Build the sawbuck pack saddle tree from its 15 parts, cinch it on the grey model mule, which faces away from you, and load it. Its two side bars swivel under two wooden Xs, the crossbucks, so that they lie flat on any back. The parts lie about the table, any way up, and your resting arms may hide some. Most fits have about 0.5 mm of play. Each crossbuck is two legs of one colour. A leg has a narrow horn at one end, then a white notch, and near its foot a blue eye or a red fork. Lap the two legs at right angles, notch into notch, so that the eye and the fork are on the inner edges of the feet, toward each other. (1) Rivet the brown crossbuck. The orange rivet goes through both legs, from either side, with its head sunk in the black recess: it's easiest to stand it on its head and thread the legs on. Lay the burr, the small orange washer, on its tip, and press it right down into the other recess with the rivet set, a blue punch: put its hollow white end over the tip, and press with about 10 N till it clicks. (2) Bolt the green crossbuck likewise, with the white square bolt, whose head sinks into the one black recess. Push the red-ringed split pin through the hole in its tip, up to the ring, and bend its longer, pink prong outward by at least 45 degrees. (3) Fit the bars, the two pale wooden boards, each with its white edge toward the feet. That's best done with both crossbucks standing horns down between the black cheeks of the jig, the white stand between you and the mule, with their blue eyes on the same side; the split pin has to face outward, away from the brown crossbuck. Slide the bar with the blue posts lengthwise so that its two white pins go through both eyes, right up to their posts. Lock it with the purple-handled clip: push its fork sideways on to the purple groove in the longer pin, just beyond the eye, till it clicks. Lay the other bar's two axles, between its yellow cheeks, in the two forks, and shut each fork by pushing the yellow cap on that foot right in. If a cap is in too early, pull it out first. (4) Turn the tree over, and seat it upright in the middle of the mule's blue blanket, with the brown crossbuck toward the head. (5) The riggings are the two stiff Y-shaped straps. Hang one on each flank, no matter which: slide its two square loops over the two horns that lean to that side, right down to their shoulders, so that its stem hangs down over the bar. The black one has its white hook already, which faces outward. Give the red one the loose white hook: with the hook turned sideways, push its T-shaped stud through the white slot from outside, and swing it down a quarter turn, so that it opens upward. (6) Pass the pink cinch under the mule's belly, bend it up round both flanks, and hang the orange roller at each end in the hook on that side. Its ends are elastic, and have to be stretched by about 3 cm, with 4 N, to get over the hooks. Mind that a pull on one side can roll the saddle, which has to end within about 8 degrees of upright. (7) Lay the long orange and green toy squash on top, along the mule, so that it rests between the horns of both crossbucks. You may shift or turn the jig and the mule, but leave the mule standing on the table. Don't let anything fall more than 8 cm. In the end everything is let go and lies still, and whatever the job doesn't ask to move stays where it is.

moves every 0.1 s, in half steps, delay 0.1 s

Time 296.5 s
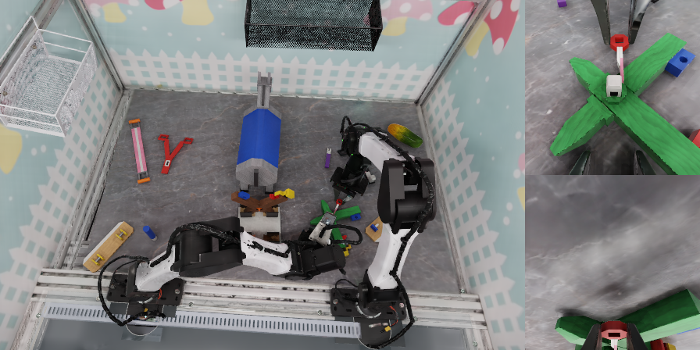C560 R567729357486595473587499450019 L552732335540557572587503450031

R492484507508502499490 L511496507
R492484507508502499490 L509496507
R492484507508502501490 L509498507
R494484506506502502490 L506498506
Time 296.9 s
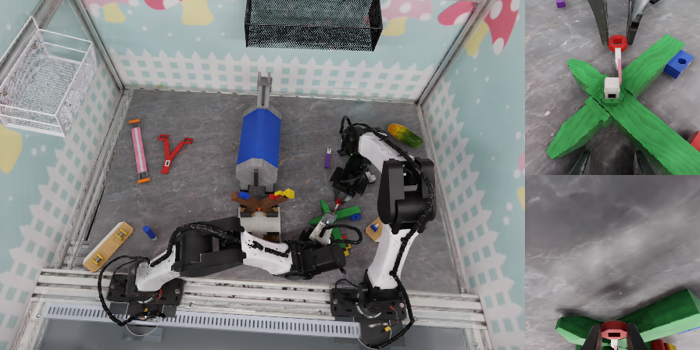C560 R566729357486595474587499450019 L552731335540556572587502450031

R496488504 L504500502
R498494502
hold
hold
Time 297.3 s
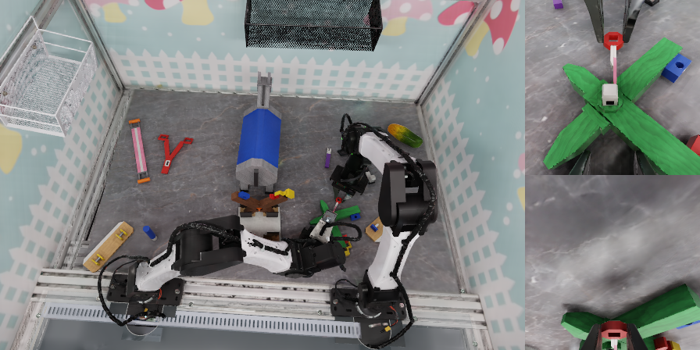C560 R566728358486596476586500449019 L553731336542557571586501449031

hold
hold
hold
hold
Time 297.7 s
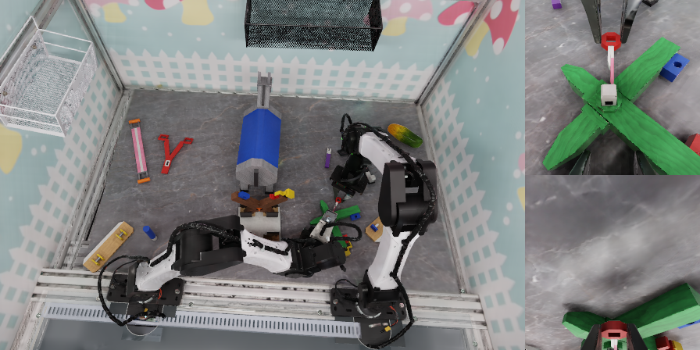C560 R566728358485596476586501449019 L553731336542557571586500449031

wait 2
R500502500
R500506500
R500508500
R500512498
R500514498
R497518492
R493520486
R493522482
R491520481
R488516477
